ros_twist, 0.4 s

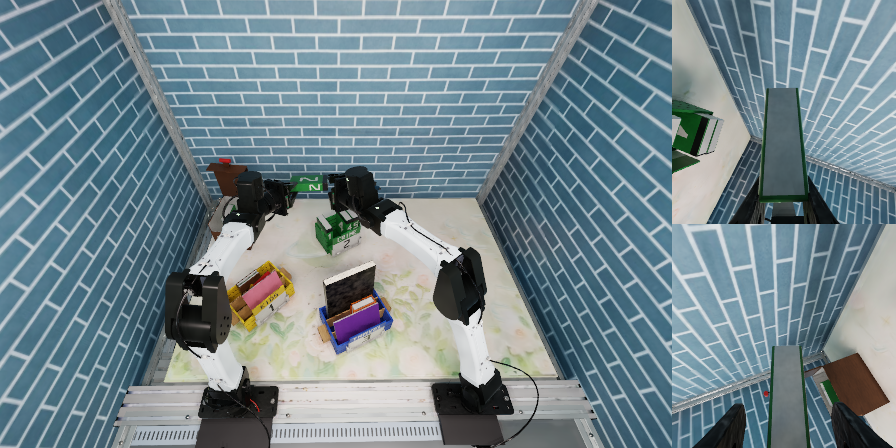R 538 64 292, 81 49 -32, -35 -4 -94, 56. L 524 178 293, 81 -53 -27, 34 4 94, 26. Camera -130 60 895, 65 -1 -76, -1 -100 1

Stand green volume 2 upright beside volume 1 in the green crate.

right_twist: {linear: {x: 0.026, y: 0.018, z: -0.010}, angular: {x: 0.00, y: 0.00, z: 0.00}}
right_gripper: {position: 0.056}
left_twist: {linear: {x: 0.001, y: 0.000, z: 0.003}, angular: {x: -0.01, y: -0.01, z: 0.01}}
left_gripper: {position: 0.000}
